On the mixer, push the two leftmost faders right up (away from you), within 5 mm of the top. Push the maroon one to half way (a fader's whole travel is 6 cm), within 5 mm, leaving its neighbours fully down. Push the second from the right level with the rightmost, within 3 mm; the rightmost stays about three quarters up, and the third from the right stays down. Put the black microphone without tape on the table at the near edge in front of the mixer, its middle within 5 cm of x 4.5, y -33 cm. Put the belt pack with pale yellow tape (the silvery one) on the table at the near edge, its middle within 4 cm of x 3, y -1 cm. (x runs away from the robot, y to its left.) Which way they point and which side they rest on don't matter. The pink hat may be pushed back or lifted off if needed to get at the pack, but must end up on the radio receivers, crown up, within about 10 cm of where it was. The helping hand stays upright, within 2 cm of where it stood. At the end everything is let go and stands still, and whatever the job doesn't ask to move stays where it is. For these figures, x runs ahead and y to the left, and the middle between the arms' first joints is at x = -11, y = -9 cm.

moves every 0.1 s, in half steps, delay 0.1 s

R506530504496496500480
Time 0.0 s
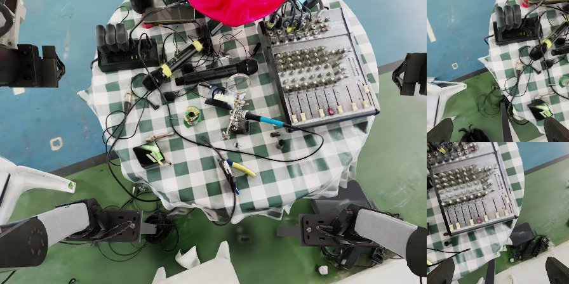C573 R596626321503588547600500494087 L417626324500588547600500500092

R514558507489490500480
R514568507488488499490
R515570509488484499479
R514576511488482499480
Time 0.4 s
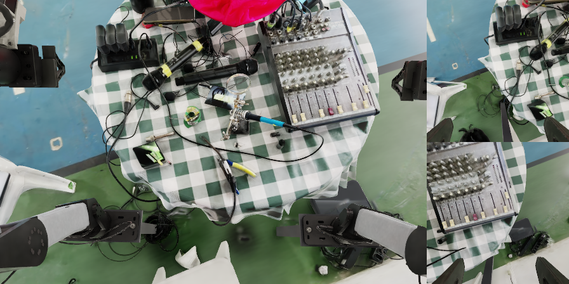C573 R598636322502591541600499497062 L417626324500588547600500500092

R514572511487482501491
R514576511487480501479
R515578513487480501479
R514574511489482500491
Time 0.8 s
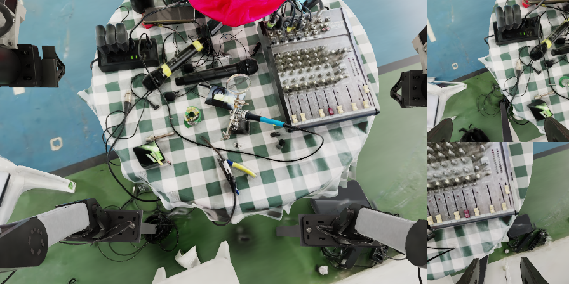C573 R601649323499594534600499504033 L417626324500588547600500500092

R514576511487482501480
R516576510487480501480
R515574509487482501490
R511576510489482500486
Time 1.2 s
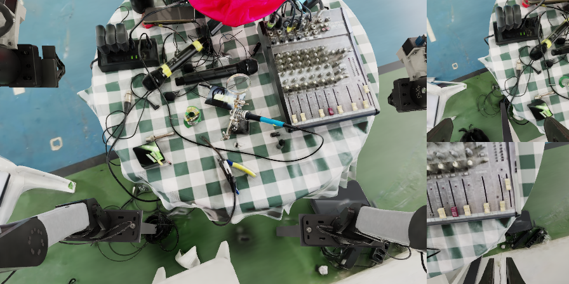C573 R604662325497597525599500511013 L417626324500588547600500500092

R509578511491484500487
R509574509492486501500
R506568508494490501500
R504556509498494501500
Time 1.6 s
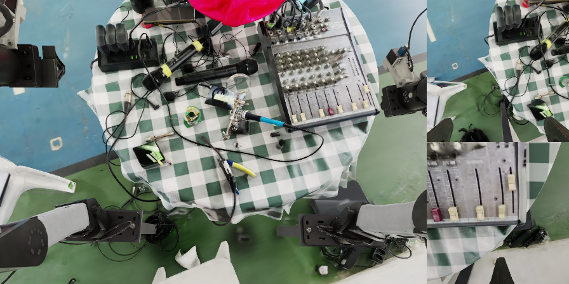C573 R605674327495598521598501517000 L417626324500588547600500500092

R501548508
R501540506
R500534504
R500530504
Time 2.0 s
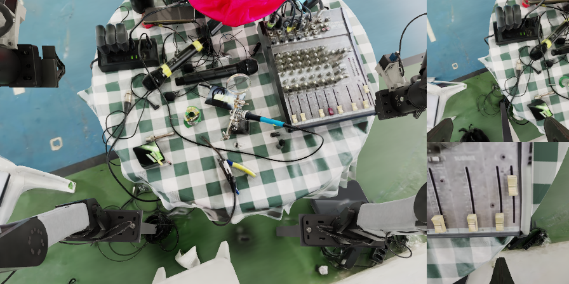C573 R606681328495598521598501518000 L417626324500588547600500500092

R498526505
R497522508
R497522508
R497522508
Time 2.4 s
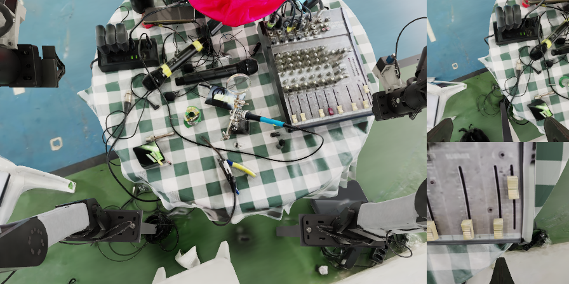C573 R606684329495598521598501518000 L417626324500588547600500500092

R498520505
R497514503
R497508503
R497506503
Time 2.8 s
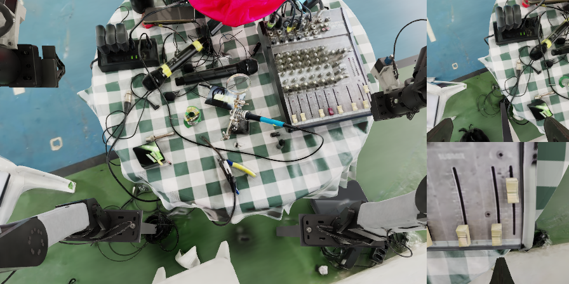C573 R606685330495598521598501518000 L417626324500588547600500500092

R497506503
R496506502
R496504502
R496502502
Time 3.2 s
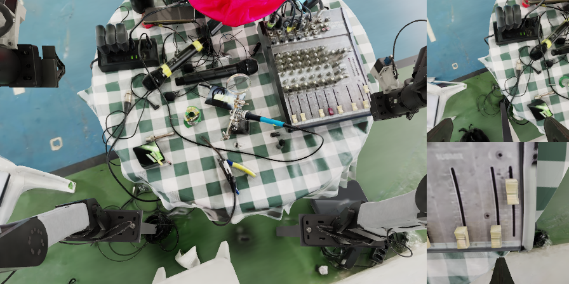C573 R606686330495598521598501518000 L417626324500588547600500500092

R496500502
R496500502
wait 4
R497504503
R494508507
R492506517
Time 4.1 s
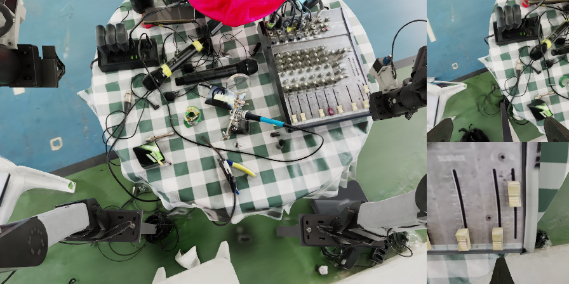C573 R605687331495598521598501519000 L417626324500588547600500500092

R493502523
R496496535
R500484544
R501478546505504498500
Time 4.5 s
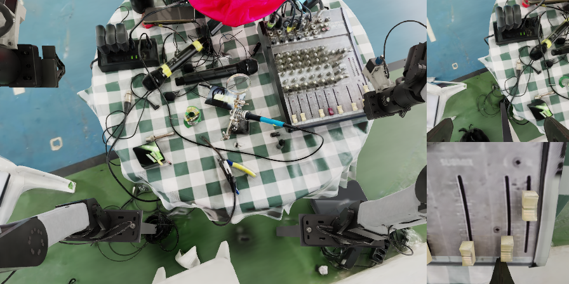C573 R603689333493598518598503521000 L417626324500588547600500500092

R505480535505504498500
R504480529504504498500
R506480528503506497500
R503480531504506498500
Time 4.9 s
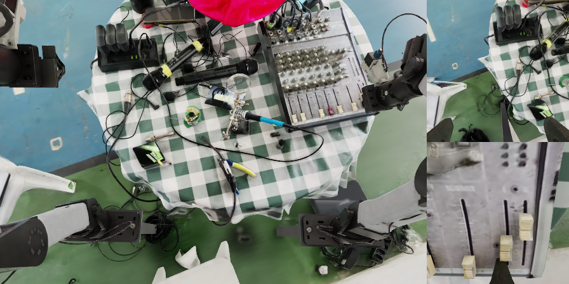C573 R603689337493598519598503521000 L417626324500588547600500500092

R503480531505506496500
R505480531503504497500
R507482525503504497500
R510482522503506497500
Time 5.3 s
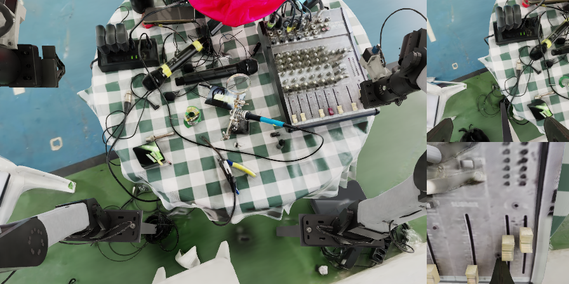C573 R602688339493598519598503521000 L417626324500588547600500500092

R509482516505506496500
R509482516505506496500
R511482515505504496500
R511482515505504496500
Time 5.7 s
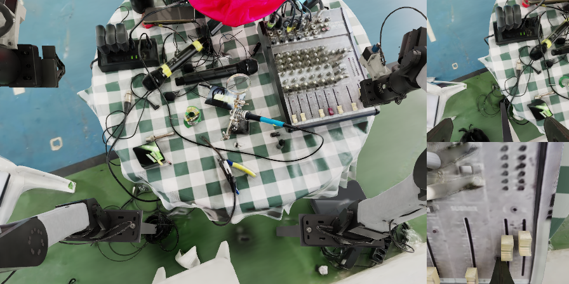C573 R602688340493598519598503520000 L417626324500588547600500500092

R509486511503504497500
R507492506
R505496502
hold
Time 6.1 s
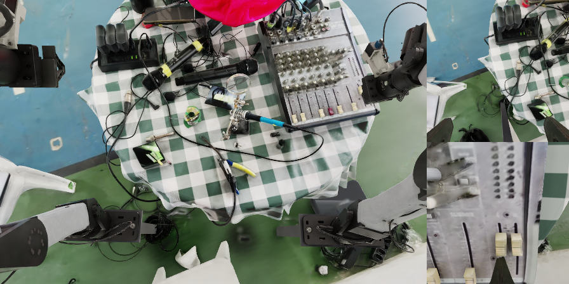C573 R603686341494598521598502519000 L417626324500588547600500500092

hold
hold
hold
R499480492
R496458486
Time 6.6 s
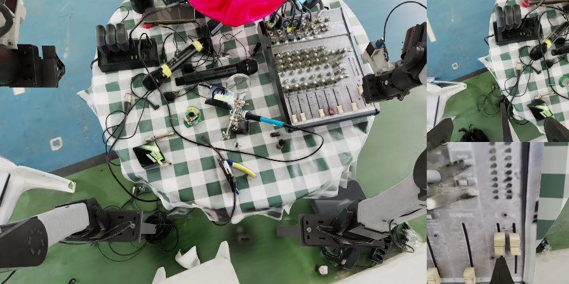C573 R603686340494598519598502519000 L417626324500588547600500500092

R472462477503496501500
R451470469507494501500
R449480466505494502500
R442496454502496504500
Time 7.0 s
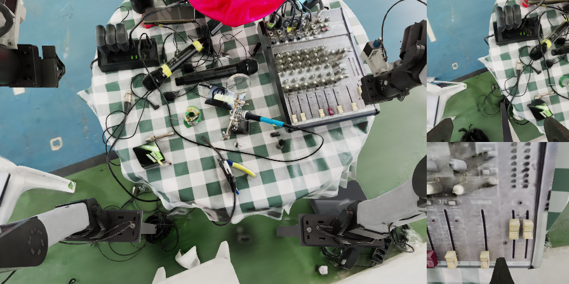C573 R596681337494598519598502522000 L417626324500588547600500500092

R437506447498496505500
R445504455
R450500461502498504500
R452502462
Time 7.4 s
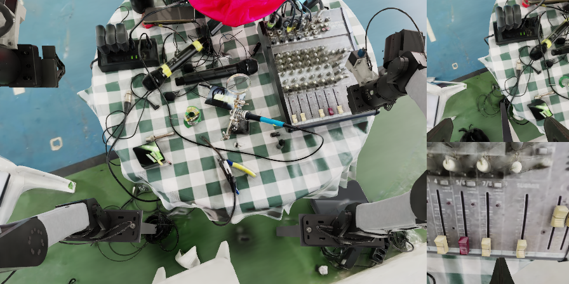C573 R587682330492598517597504525000 L417626324500588547600500500092

R454504461502498504500
R463502466
R477508469501496506500
R485510472499492507500
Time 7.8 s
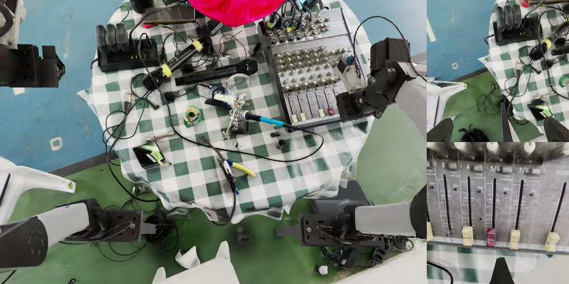C573 R582683326491598516596505526000 L417626324500588547600500500092

R491512475500490509500
R492514482501492508500
R492516486503494507500
R493516490502496505500
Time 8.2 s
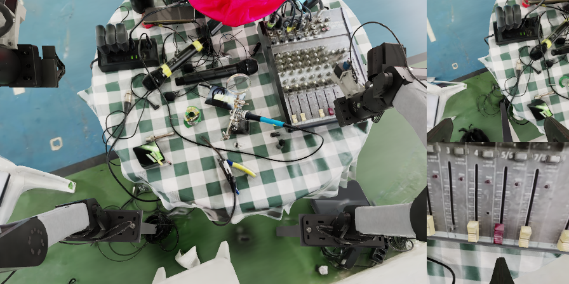C573 R581685325489598514596507528000 L417626324500588547600500500092

R493518490502496505500
R493518490
R494514487
R494510487
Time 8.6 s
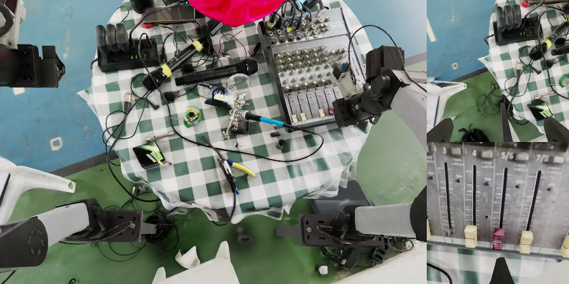C573 R581686325489598515596506529000 L417626324500588547600500500092

R495508489
R495508489
R495508489
R496506491
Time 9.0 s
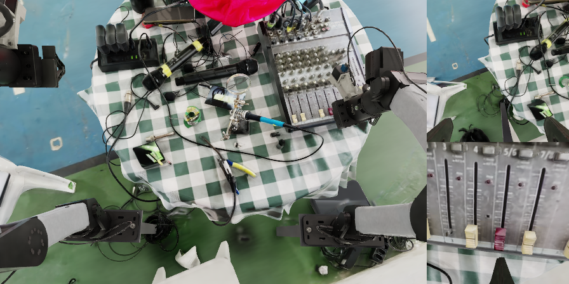C573 R581687324488598514595508530000 L417626324500588547600500500092

R498500496
hold
R500494500
hold
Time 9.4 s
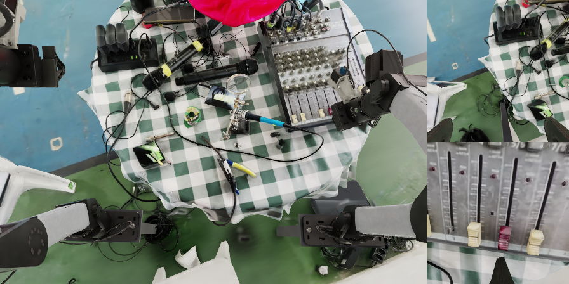C573 R581688323486598515595509530000 L417626324500588547600500500092

hold
hold
hold
R502506504501504497500
R501510508502508495500
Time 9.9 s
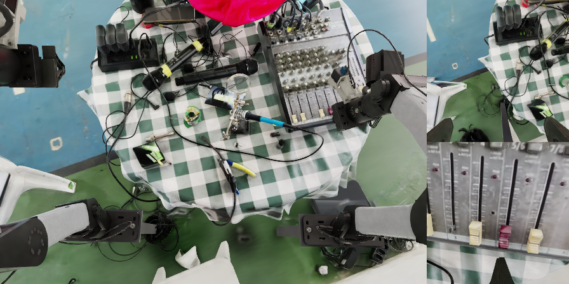C573 R581687324486598516595508531000 L417626324500588547600500500092

R500508511501512493500
R501506513502518490500
R498504521501518488500
R497504523500516489500
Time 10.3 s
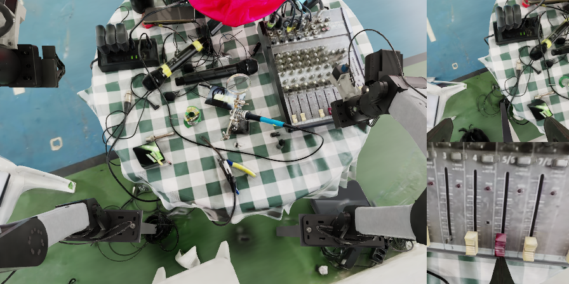C573 R581688326489597520597506525000 L417626324500588547600500500092

R497502523500514489500
R497502528500510491500
R498496534501508493500
R499494538501506493500
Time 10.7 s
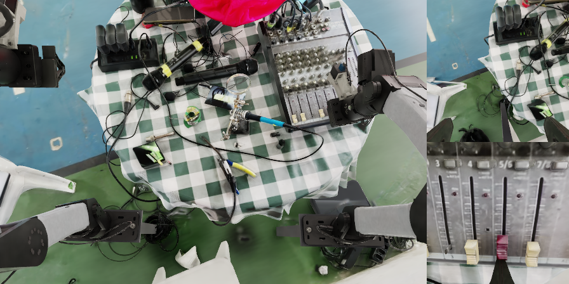C573 R580689328492598519598504521000 L417626324500588547600500500092

R498492538502506495500
R497492537501504493500
R499494531501504493500
R498494525501504493500
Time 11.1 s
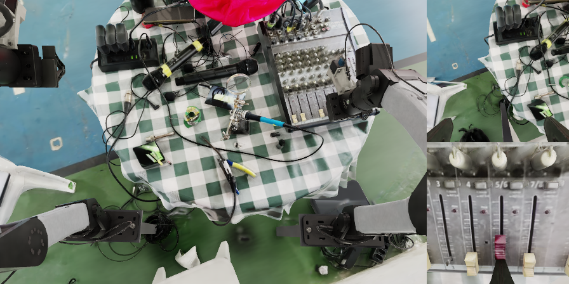C573 R579688331493598520598503520000 L417626324500588547600500500092

R500496520502504495500
R499496518
R499496518
R499496518
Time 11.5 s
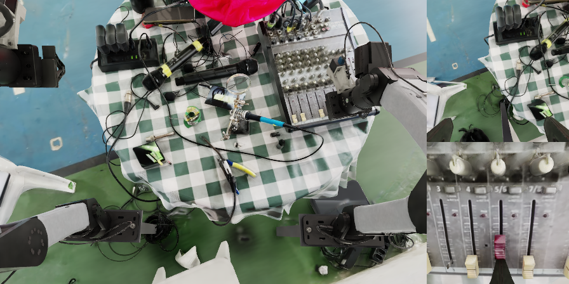C573 R579688331493598520598503519000 L417626324500588547600500500092

R500498515
R502498510
R502498505
hold
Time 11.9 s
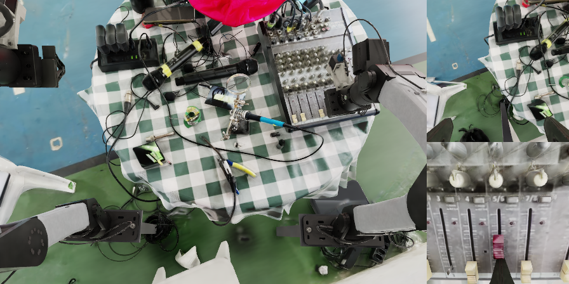C573 R579688333495598521598501518000 L417626324500588547600500500092

hold
hold
hold
R494478492498498501514
R490454483496496502506
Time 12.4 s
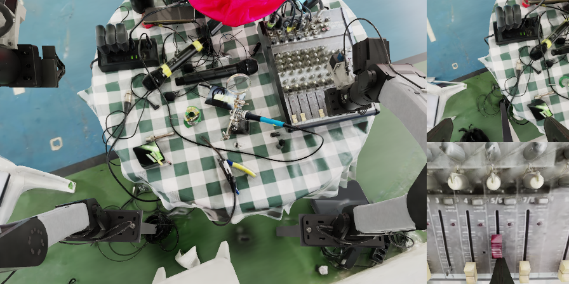C573 R579687333495598520598501518004 L417626324500588547600500500092

R465460470494488505505
R442472465495484509500
R437486463495482509500
R433492458492484512509
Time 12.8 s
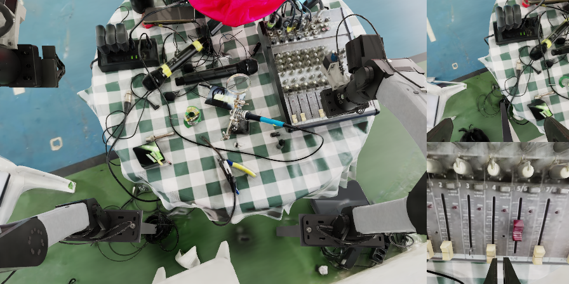C573 R573684329494599515596502526008 L417626324500588547600500500092

R436496454491484513509
R439498453489486514500
R452498458491490513500
R463502457491490513500
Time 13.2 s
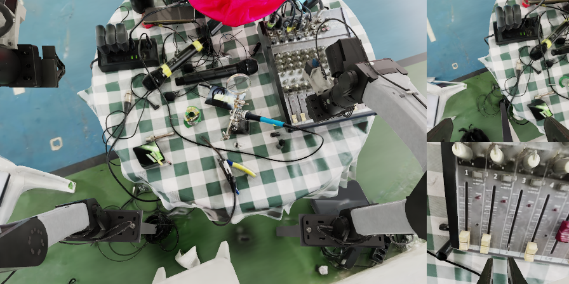C573 R563683325489599510594506534016 L417626324500588547600500500092

R471504456489488514500
R476508452488488512500
R482508455490488511500
R487512462491490509500
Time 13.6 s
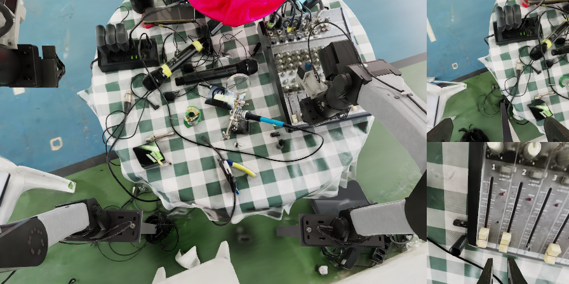C573 R560684322485599507592511538016 L417626324500588547600500500092

R492514468494494507500
R496518471494494507500
R495520474496496506500
R496520476496496506500
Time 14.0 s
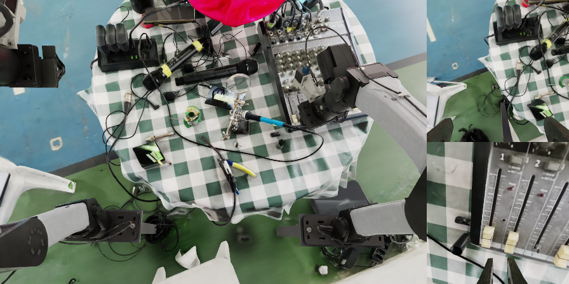C573 R560686322485599506592512538016 L417626324500588547600500500092

R496516476495496504500
R497514475494496505500
R497514473494496505500
R497514473494496505500
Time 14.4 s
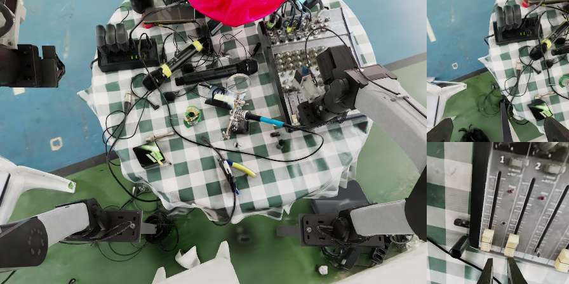C573 R559686322484598508592512538016 L417626324500588547600500500092

R497514473494496505500
R497514473494496505500
R497514473491496504500
R497512479493496503500
R499504492
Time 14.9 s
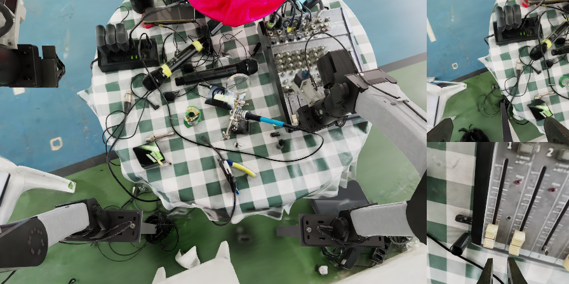C573 R559688319482598504591515539016 L417626324500588547600500500092

hold
hold
hold
hold
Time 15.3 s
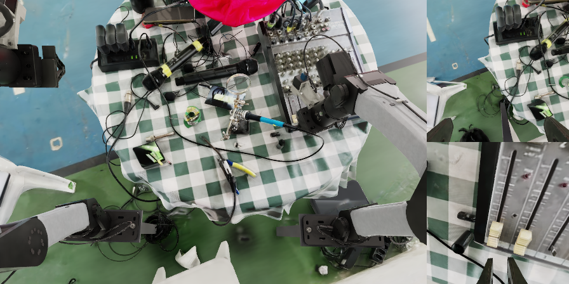C573 R559688318482598504590515540016 L417626324500588547600500500092

R502498504
R502498504
R502498504
R502498504
R502498504
R502498504
R501500508501504497500
R501502513503508497500
R500500520506512493500
R496496526507516492500
R493494538512522488500
R491492548516528486500
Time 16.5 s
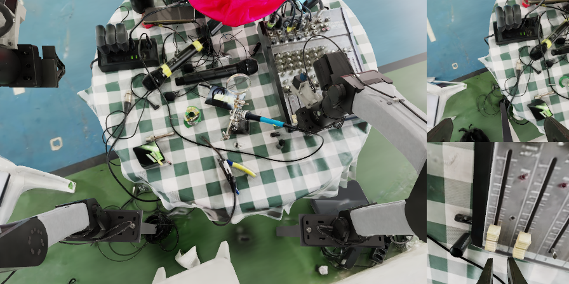C573 R558689320486599506593511535016 L417626324500588547600500500092

R492490554514528487500
R493488558512526488500
R494486560513520490500
R494488555512516492500
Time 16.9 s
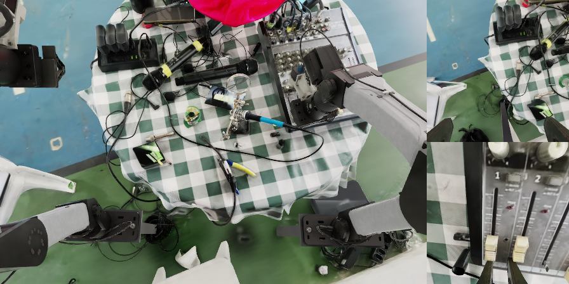C573 R557689326491599509596506527016 L417626324500588547600500500092

R496488550510514493500
R498490538511510495500
R500490533511508495500
R500490533508508494500
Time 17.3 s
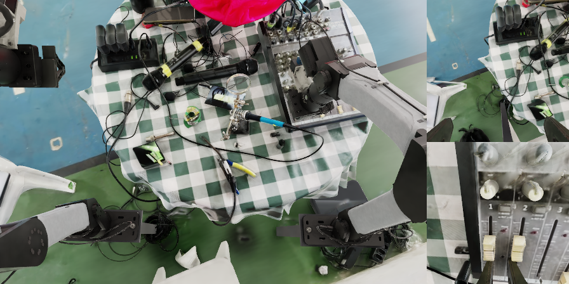C573 R556688330493599511597504523016 L417626324500588547600500500092

R497490537508508494500
R495490537509508496500
R497490532508508494500
R497490528509508496500
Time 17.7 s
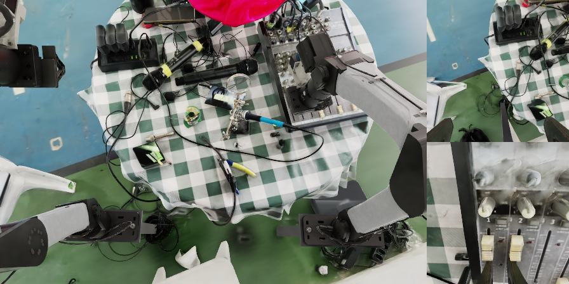C573 R556688333495599512598503521016 L417626324500588547600500500092

R499492522507506497500
R499492518507504497500
R499492518507504497500
R499492518507504497500
R499492518507504497500
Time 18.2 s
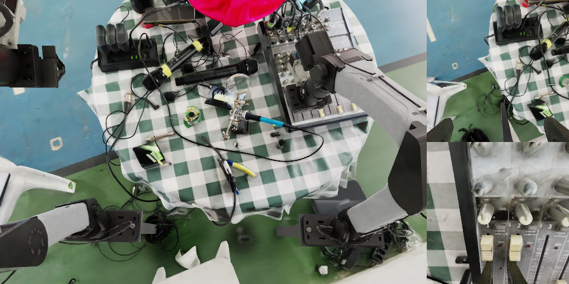C573 R556688334495599512598502521016 L417626324500588547600500500092

R498492516505504498500
R499494512
R499496507
hold
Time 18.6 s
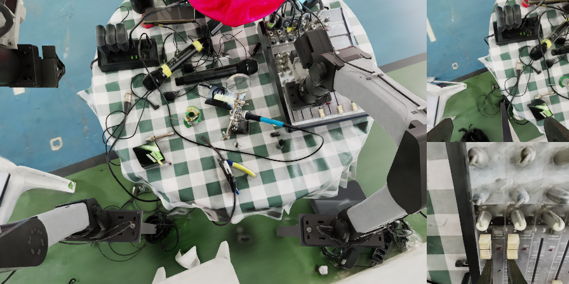C573 R556687335497599514598500519016 L417626324500588547600500500092

hold
hold
R500468496
R503438488
R500430496504488500507
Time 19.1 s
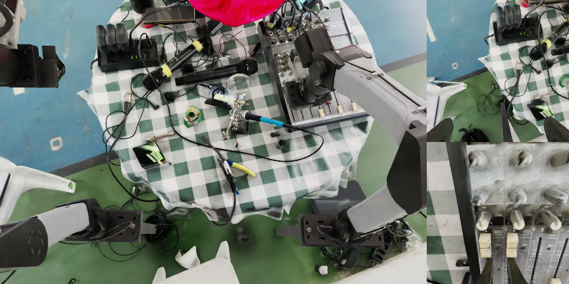C573 R556684335498599513598500519016 L417626324500588547600500500092

R497434503507474501507
R494448516508460499509
R495460518507450497506
R495468522505446498508
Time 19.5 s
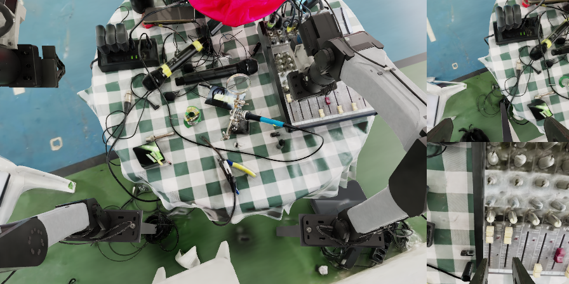C573 R554675340496598520595498531028 L417626324500588547600500500092

R496478520502444495506
R494486520500442496509
R496490521498442496506
R496490520498442496508
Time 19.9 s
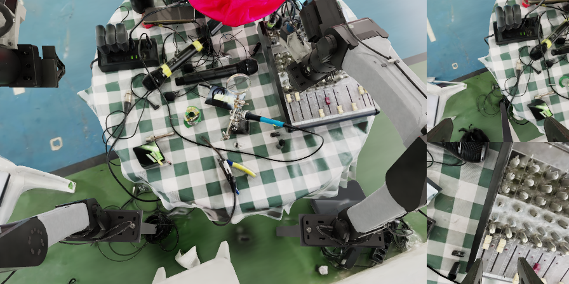C573 R553670346494597524583492555039 L417626324500588547600500500092

R492490521499442498506
R487490519499442498508
R486494517497442499506
R482498515497442499509
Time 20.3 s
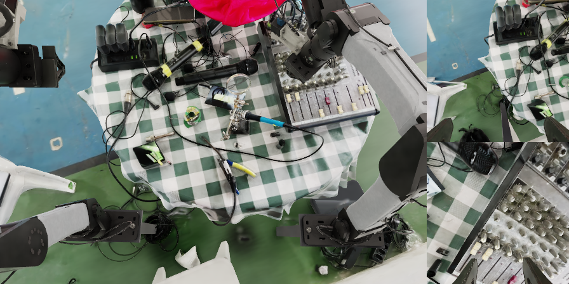C573 R550667352491596525566487574049 L417626324500588547600500500092

R482500515497442499506
R472502517499442498500
R465504520501442497500
R454512519501442497500
